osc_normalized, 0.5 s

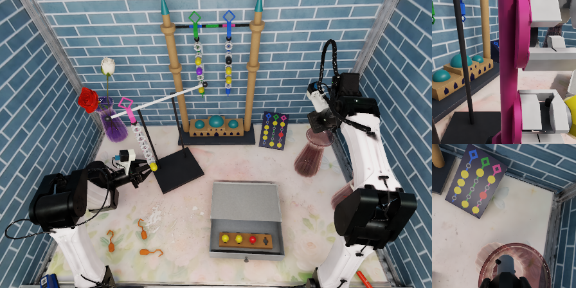R 482 -361 291, 64 -2 -77, 25 -94 23, 21. L 416 226 143, 48 -88 0, -88 -48 2, 20. Camera -89 -39 847, 65 3 -76, 1 -100 -3

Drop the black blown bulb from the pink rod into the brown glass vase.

[-0.018, -0.129, -0.106, 0.008, 0.031, -0.031, 0.77, 0.000, 0.000, 0.000, 0.000, 0.000, 0.000, 0.82]
